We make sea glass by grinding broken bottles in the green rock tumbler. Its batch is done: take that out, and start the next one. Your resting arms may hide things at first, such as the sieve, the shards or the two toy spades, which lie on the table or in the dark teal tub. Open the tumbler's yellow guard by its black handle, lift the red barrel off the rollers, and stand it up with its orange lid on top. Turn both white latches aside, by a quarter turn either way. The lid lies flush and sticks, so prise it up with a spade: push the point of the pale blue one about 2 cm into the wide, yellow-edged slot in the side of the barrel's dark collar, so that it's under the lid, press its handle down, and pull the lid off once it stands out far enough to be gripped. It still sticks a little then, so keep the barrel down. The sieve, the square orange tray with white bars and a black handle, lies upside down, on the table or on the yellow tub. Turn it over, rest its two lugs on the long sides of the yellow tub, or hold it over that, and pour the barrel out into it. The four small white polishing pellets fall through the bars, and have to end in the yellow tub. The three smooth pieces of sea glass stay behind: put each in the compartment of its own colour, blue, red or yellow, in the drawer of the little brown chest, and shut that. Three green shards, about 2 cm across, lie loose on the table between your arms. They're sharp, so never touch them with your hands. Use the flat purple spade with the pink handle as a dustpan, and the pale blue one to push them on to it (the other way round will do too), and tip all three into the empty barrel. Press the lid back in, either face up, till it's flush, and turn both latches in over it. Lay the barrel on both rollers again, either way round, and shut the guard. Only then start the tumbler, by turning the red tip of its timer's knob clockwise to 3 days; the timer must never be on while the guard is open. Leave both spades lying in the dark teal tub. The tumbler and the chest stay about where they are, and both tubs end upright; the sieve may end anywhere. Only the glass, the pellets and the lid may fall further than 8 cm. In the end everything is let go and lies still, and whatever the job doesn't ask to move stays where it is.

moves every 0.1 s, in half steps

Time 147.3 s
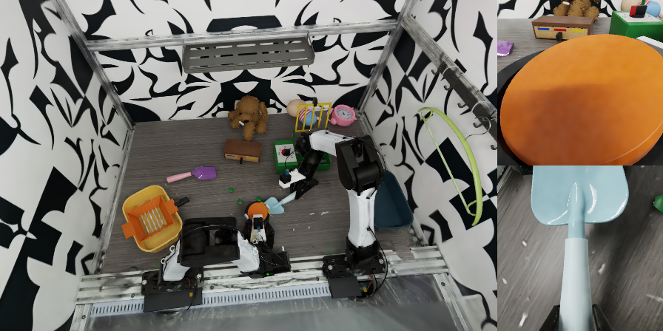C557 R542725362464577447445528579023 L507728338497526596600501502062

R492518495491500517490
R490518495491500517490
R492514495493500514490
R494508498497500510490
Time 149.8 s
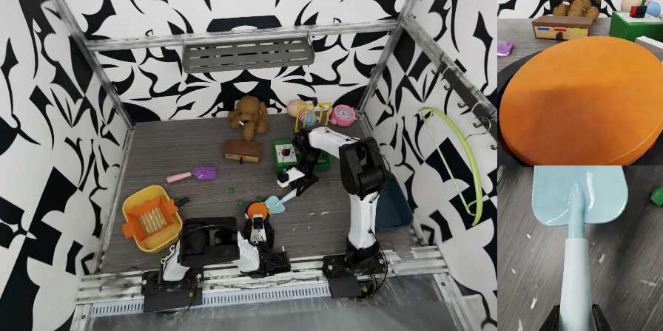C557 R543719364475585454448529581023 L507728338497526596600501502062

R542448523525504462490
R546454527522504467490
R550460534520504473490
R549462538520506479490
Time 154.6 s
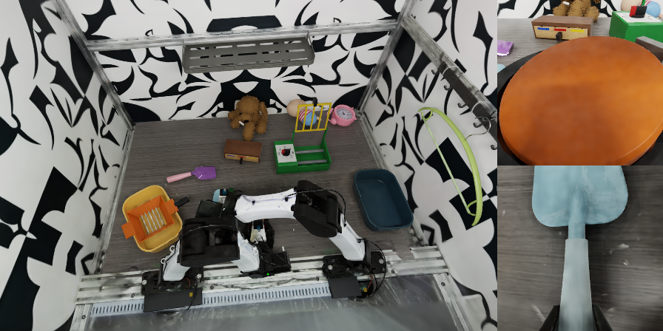C557 R475730337478594525597520510023 L507728338497526596600501502062

R470484524519520521490
R472490524517518519490
R474494524517516517490
R476498524515516517490
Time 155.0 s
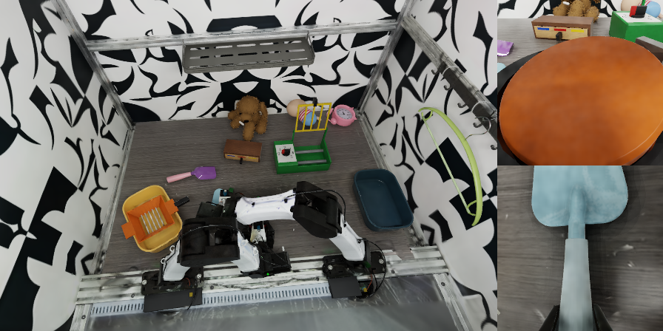C557 R474731338476593528597522508023 L507728338497526596600501502062

R478502523515514515490
R478506521513514513490
R478510521513514513490
R481508519511514511490
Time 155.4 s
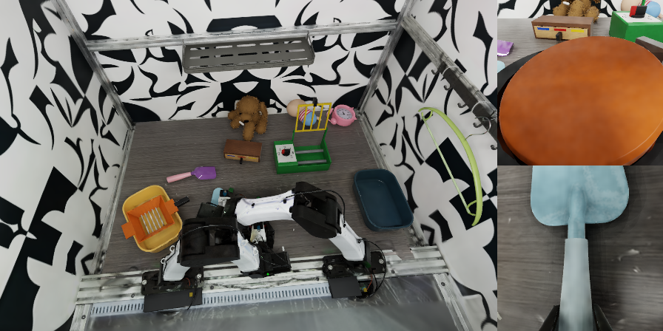C557 R473732338475592529597524508023 L507728338497526596600501502062

R485506517511514511490
R485502517509512511490
R487500515509512511490
R487500515509512511490
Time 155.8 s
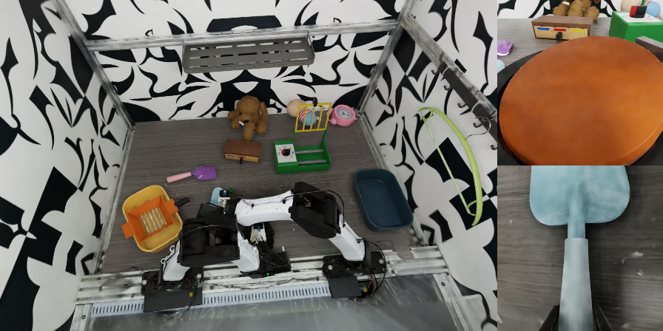C557 R473732339474592530596525508023 L507728338497526596600501502062

R487500515509512509490
R489498513509512509490
R491498513508510507490
R495496510506506504490
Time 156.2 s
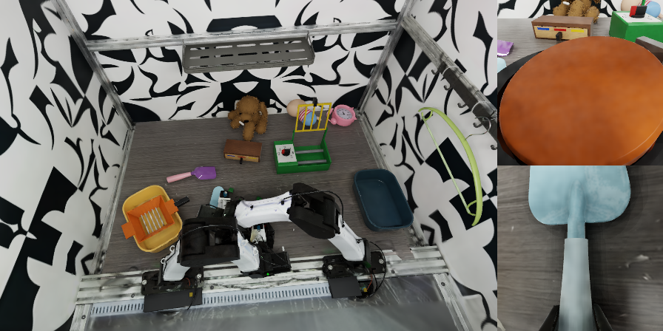C557 R472733339473590533596527505023 L507728338497526596600501502062

R497494508
R500494506
R500494504
R498494504
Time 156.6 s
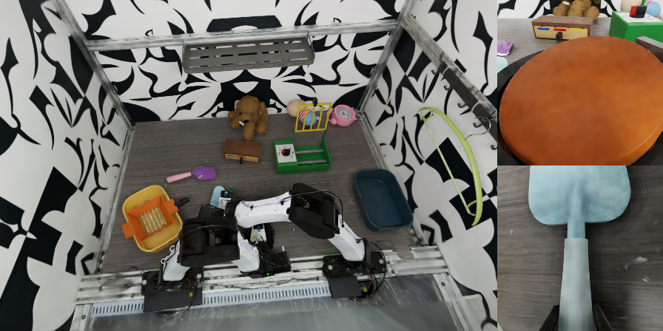C557 R472733340473590534596527504023 L507728338497526596600501502062

R498494504
R498494504
R498494504
R498494502
R498494502
R498494502
R498494502
R496494502500500502528
R498494502500500502528
R496494502500500502523
hold
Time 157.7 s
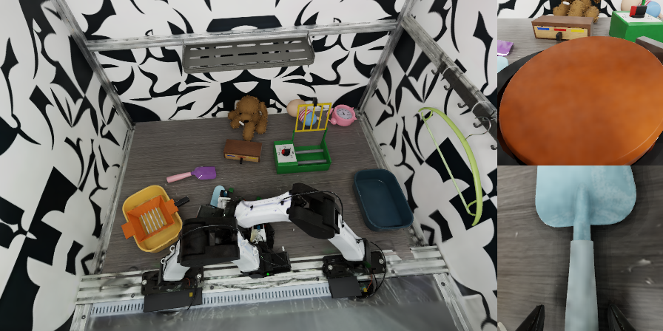C557 R471733340472589535596529504050 L507728338497526596600501502062

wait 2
R501466512
R500434526
R502398552502494502500
R502372578504490506500
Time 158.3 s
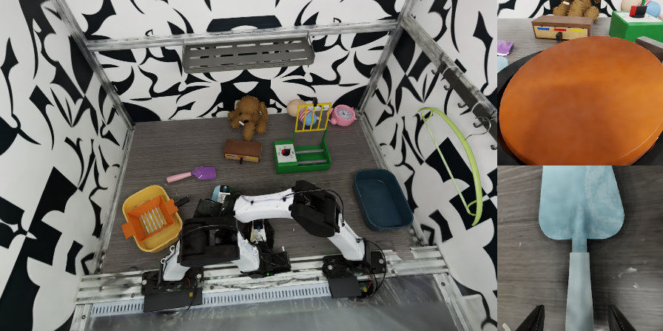C557 R473727345475590535597525504050 L507728338497526596600501502062

R516360581507474511506
R525358572511460515506
R529376548513446515508
R528396534515440515505
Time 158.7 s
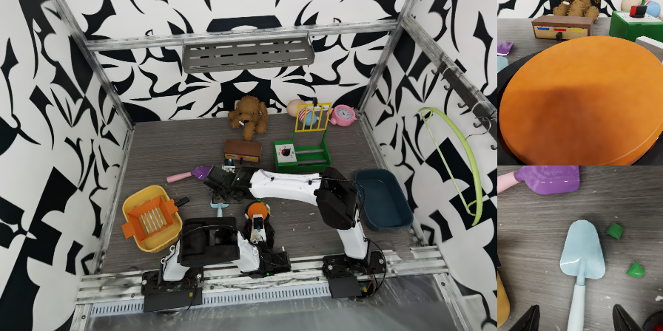C557 R478708359466587536594530518059 L507728338497526596600501502062

R523426522515436515506
R517442515515434515500
R513448509517434519506
R508446507518434523500
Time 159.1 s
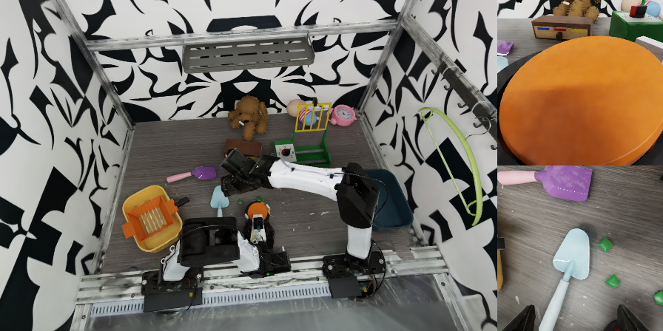C557 R485702363456585528585530543066 L507728338497526596600501502062

R506446502520434525505
R504446500522434528500
R504452496522432528505
R507456490522432528500
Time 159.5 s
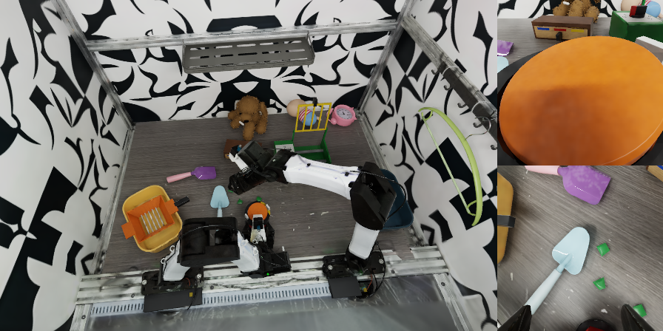C557 R490700365444581520569531565072 L507728338497526596600501502062

R507458488522432530505
R507460484522432530500
R507460482522432530505
R509460483524432530500
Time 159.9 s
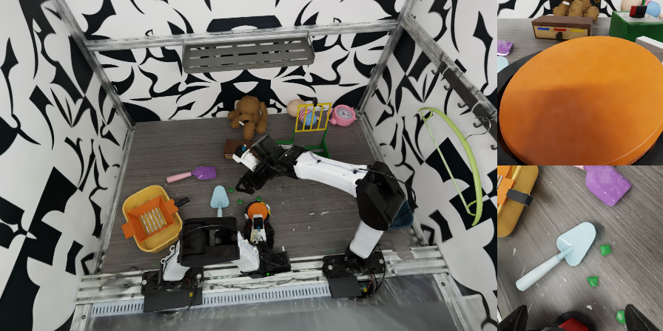C557 R495699365435576508547531583078 L507728338497526596600501502062

R512462479524432530505
R516464477522432530500
R518468473520432529500
R522472467520430527500
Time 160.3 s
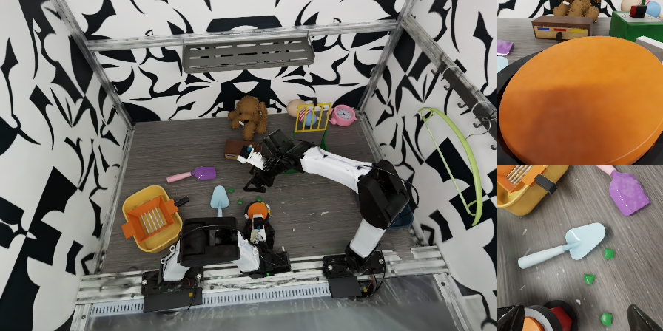C557 R499697365429570495520526594081 L507728338497526596600501502062

R523478462518430527500
R521482459518430525500
R521486459516432525500
R521490459514434525500
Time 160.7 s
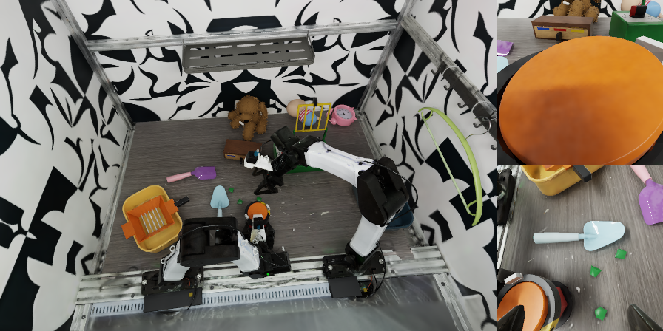C557 R505697362428567480490519598081 L507728338497526596600501502062

R523494454514434525500
R526494448512434527500
R522494441512440527500
R520494441508448525500
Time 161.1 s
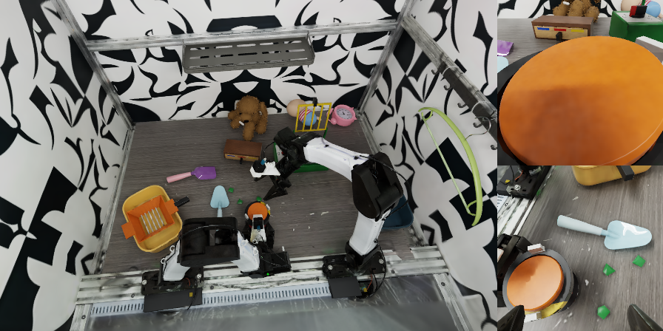C557 R509699356432565465462509592081 L507728338497526596600501502062

R516492445504456522500
R509494457501466518500
R507494462497474516500
R504492468497480516500
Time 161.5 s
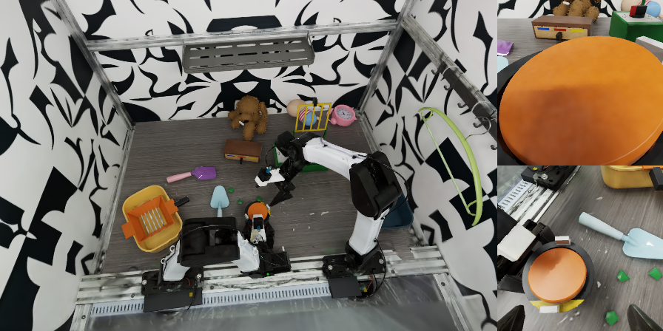C557 R512700351436564457447503585081 L507728338497526596600501502062

R502490468495482516500
R502492468495484514500
R502494466493484514500
R504496466491486511500
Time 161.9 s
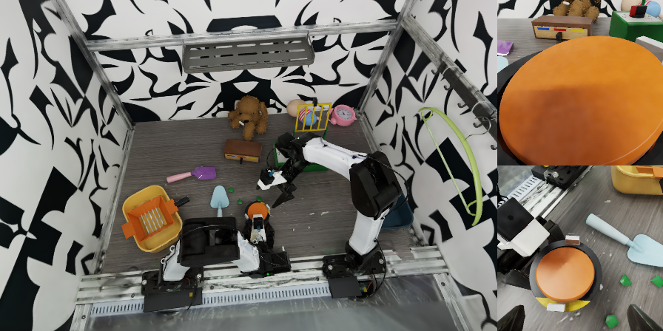C557 R513700349438564455440498580081 L507728338497526596600501502062

R502496468489488511500
R500496472487492509500
R498494476487496509500
R498494478485498507500
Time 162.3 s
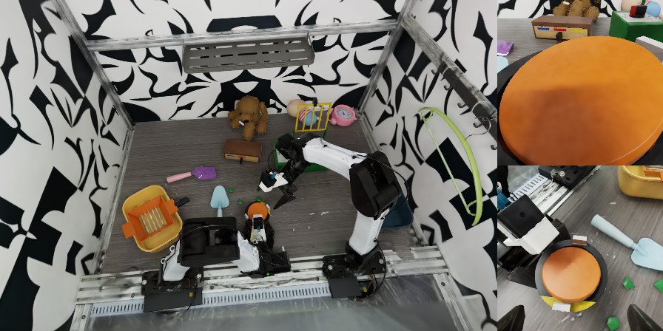C557 R514701348439564454437497578081 L507728338497526596600501502062

R497494480485498507500
R495492482485498507500
R497494484487500507500
R497496488490500505500
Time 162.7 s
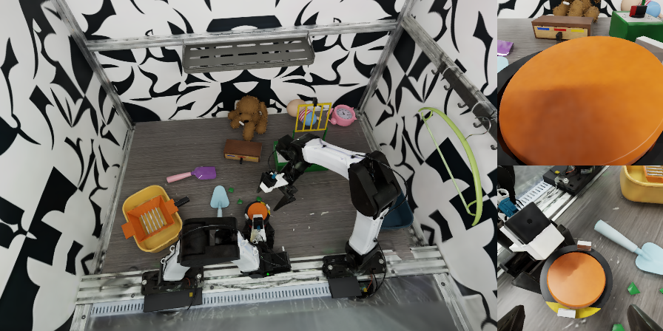C557 R514700346438560450437499578081 L507728338497526596600501502062

R498496494494500504500
R498494498
hold
hold
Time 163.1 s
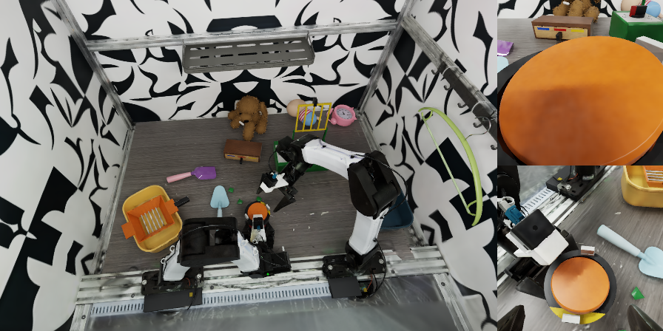C557 R514700345437558449437500578081 L507728338497526596600501502062

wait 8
R486512495
R475524486
R477524488
R475532482
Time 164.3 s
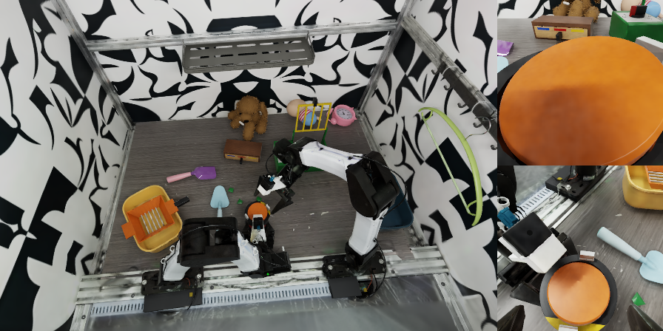C557 R511701344437558449436499577081 L507728338497526596600501502062

R477532486
R477532486
R479528488
R483526491
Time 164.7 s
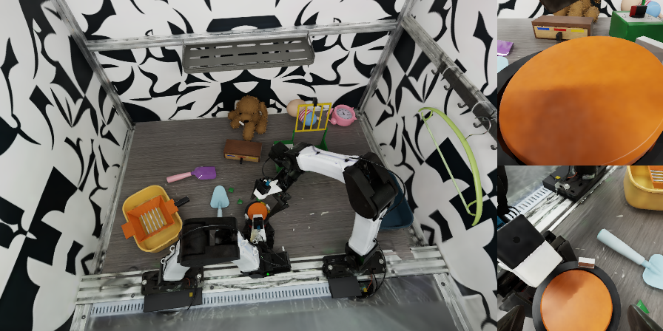C557 R508704342437558449436498577081 L507728338497526596600501502062

R488522493
R491524491
R491524491
R493524491
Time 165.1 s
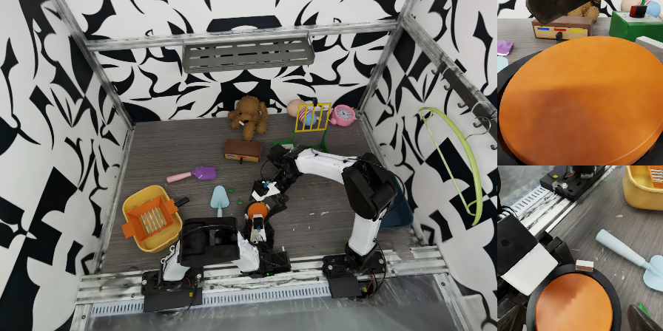C557 R507706341437558449437498577081 L507728338497526596600501502062

R491526489
R491526491
R493524489
R495520492
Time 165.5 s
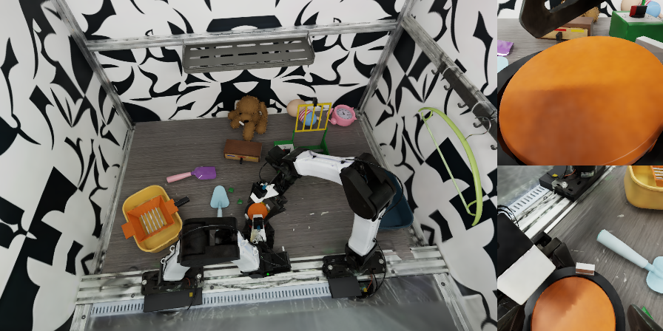C557 R506707341437558449437498577081 L507728338497526596600501502062

R496516494
R498516494
R500516494
R500516494
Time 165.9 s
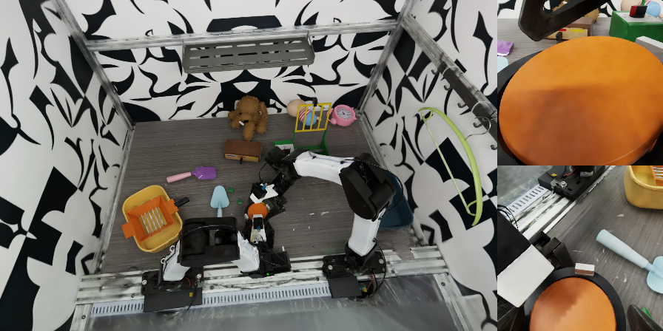C557 R505708340436558449437499578081 L507728338497526596600501502062

R500512496
R498508498
R500504500
hold
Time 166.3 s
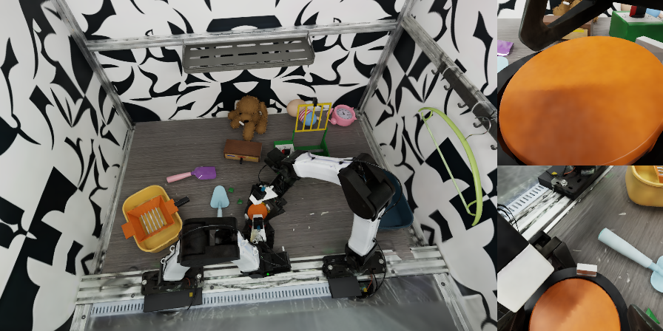C557 R505709340437558449437500578081 L507728338497526596600501502062

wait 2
R502504500
R502506500
R502506500
R502506500
R502506500
R502506500
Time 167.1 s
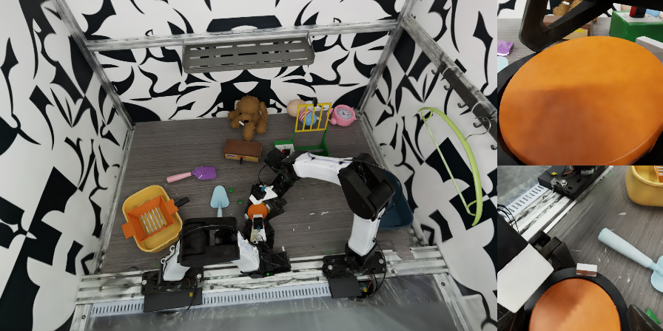C557 R505709340437558449437500578081 L507728338497526596600501502062

R502506500502500500492
R502506500502500498492
R502504502504500498484
R500504506506500498488
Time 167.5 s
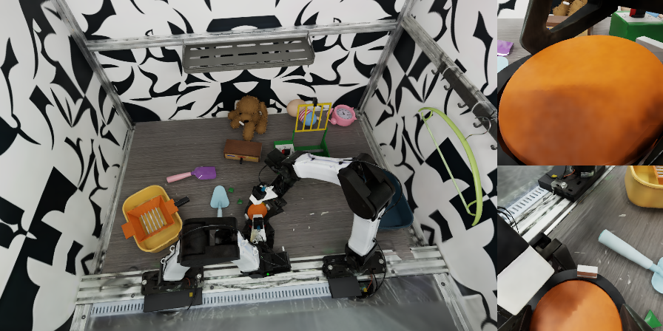C557 R505709339436557449438500578069 L507728338497526596600501502062

R502504504504500498493
R502504502504500498494
R502504502504500498494
R502504502502500498504
R502504502
R502504502
R502504502
R502504502
R502504502
R502504502
R502504502
R502502502
R502502502
R502502502
hold
hold
R502502502502500498490
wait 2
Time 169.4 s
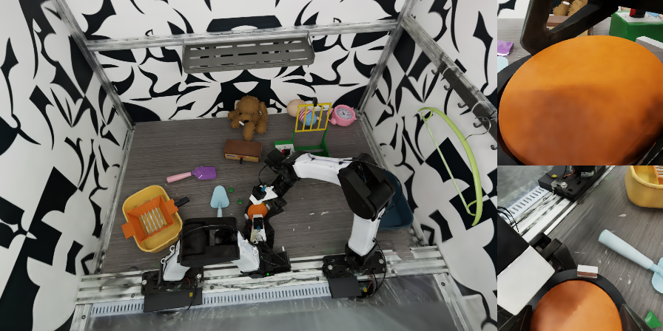C557 R505709339436557449438500578069 L507728338497526596600501502062

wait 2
R502496502502492498490
R502490502502486498490
R502484500502478498490
R502478500498472500490
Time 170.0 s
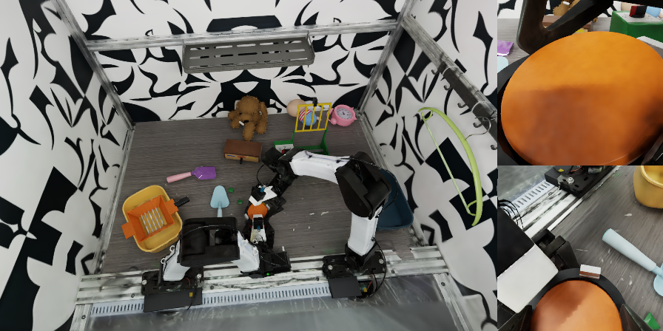C557 R505709339442561446431499573069 L507728338497526596600501502062

R502468502496474502490
R500458506494480504490
R507448515493486508490
R512438525493492510490
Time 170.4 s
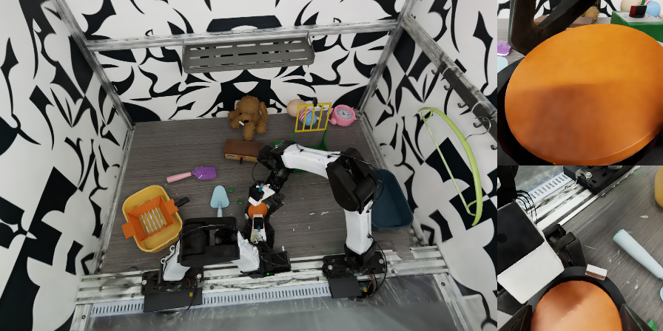C557 R506708340452563440422500563069 L507728339498526596600501502062

R524430534491500509490
R533426542489506509490
R526438528485508507490
R506450500481506509490
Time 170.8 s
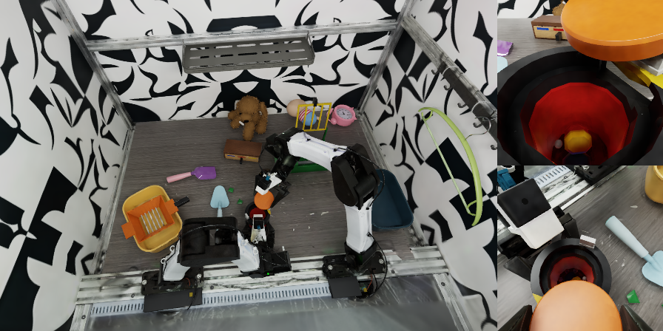C557 R511704348452567443422497563069 L507728339498526596600501502062

R491458483479504511490
R485460483479506511490
R483460485479506511490
R483460485479508511490
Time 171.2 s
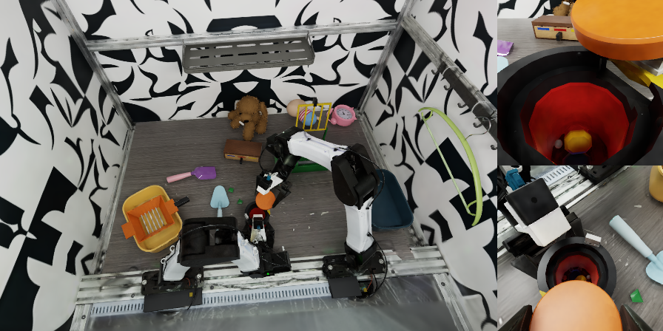C557 R512703348453567442421499562069 L507728339497526596600501502062

R483462487481508513490
R481464489483508513490
R481468491485506513490
R482474495489506513490
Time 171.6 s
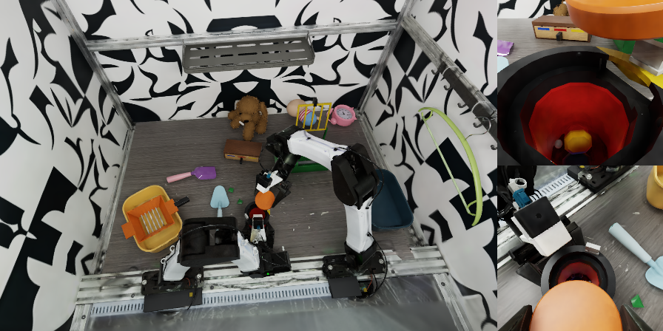C557 R511700347451563439422500563069 L507728339497526596600501503062

R486482495491504509490
R490490497493504508490
R494496498496502504490
hold
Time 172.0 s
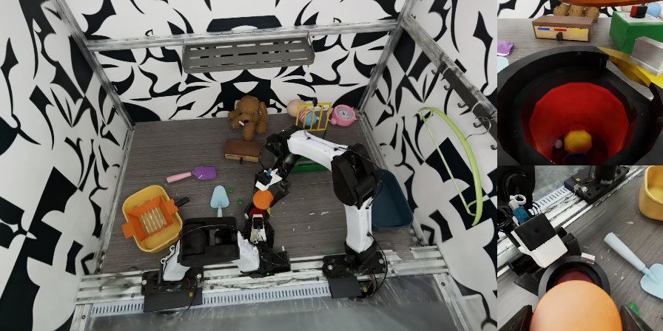C557 R510698346448559438423499564069 L507728339497526596600501503062

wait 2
R502504500
R502504500
R502504500
R502504500
R502504500
R502504500
R502504500
R519474493510504503490
R537444487518506505490
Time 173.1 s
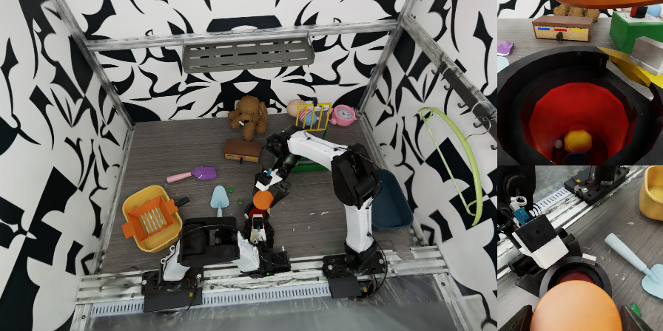C557 R511698345448559438423500564069 L507728339497526596600501503062

R563442482524512504490
R579446486528514500490
R569472491522514496490
R562514498515512489490
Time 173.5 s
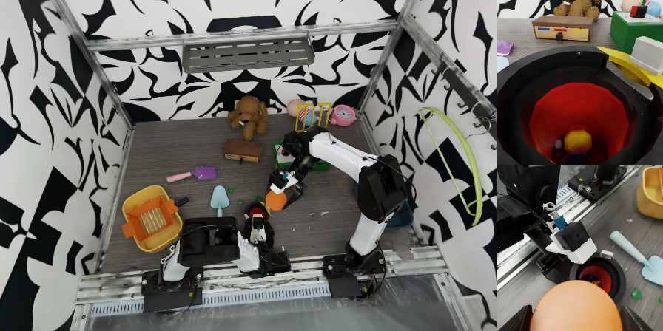C557 R521691341444563447428494569069 L507728339497526596600501503062

R560544498507512482490
R566560499506514478490
R550540506509510485490
R548534503513508487490
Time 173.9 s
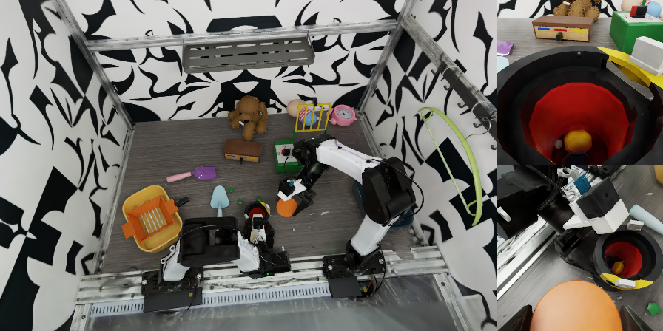C557 R530700339448567448432504573069 L507728339497526596600501503062

R552538498513510485490
R567550491509512481490
R550536498509508485490
R538542499511510489490
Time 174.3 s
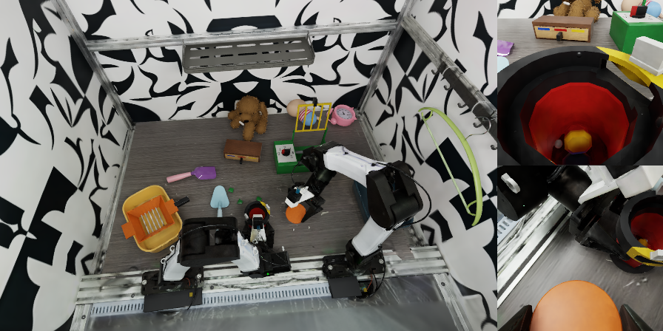C557 R538707337451571450436510577069 L507728339497526596600501503062

R532554494511510491490
R531556490509512493490
R492548501510510507490
R453538513513508521490
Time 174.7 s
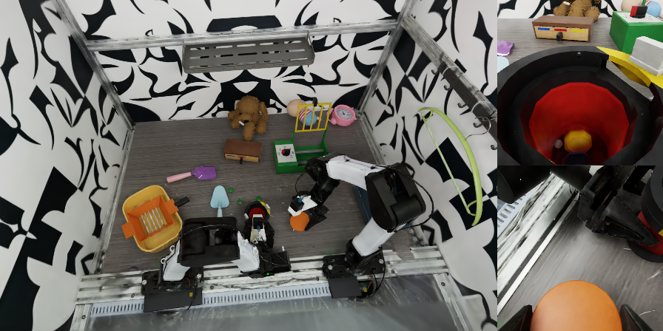C557 R541716333450572451441513580069 L507728339497526596600501503062

R429534517514506529490
R429538513510506531490
R439542514506506528490
R459540515507506521490
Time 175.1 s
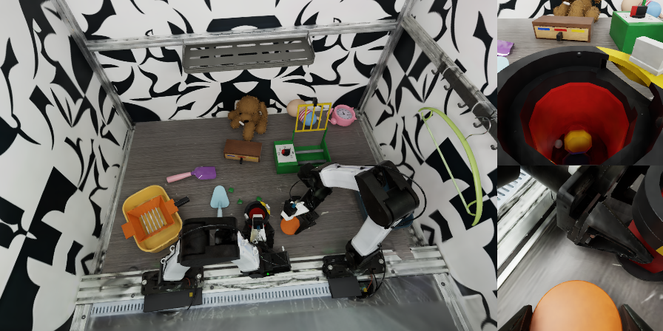C557 R533724333443567453442506581069 L507728339497526596600501503062

R471536518509504517490
R479528517509502513490
R483524515507500511490
R487512511505500508490
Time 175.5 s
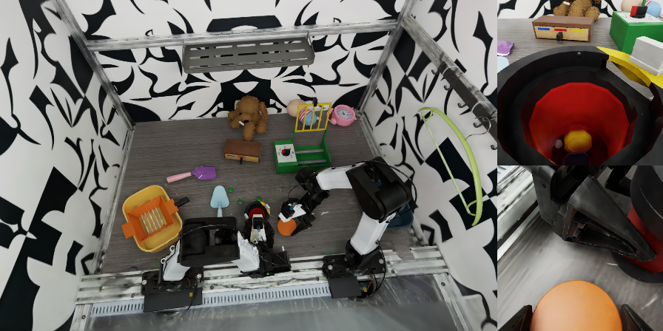C557 R532729334440566455442503582069 L507728339497526596600501503062

R489504507506500506490
R492496505506500506490
R492496503504500506490
R492496501504500506518
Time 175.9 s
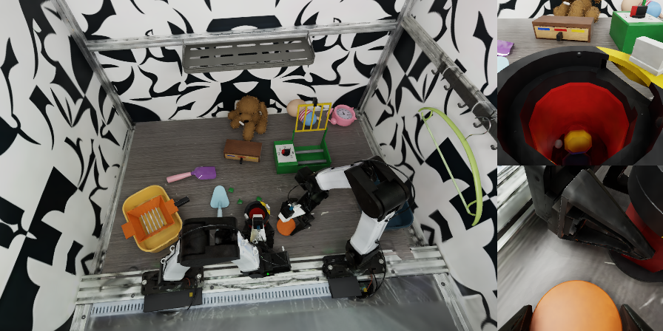C557 R531730335439566456443502582071 L507728339497526596600501503062

R492494501504500506518
R494496502502500504513
R496496504
R498496504
